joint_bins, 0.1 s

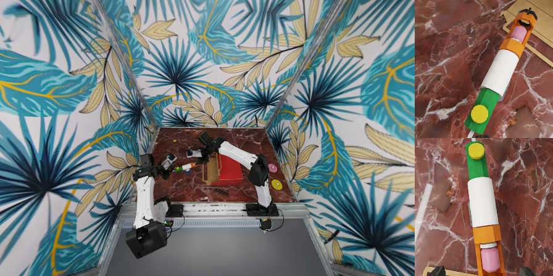R joints 49 119 109 -53 -25 -47, 275 125 171, -7 60 -80, 98 19 6, 55. L joints 21 51 45 -58 39 55, 219 271 179, 52 -46 -72, -69 -72 -3, 0. Camera -105 62 890, 63 -2 -78, -1 -100 2

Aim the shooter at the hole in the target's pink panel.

129 134 135 126 128 125 154 136 128 127 125 134 134 1
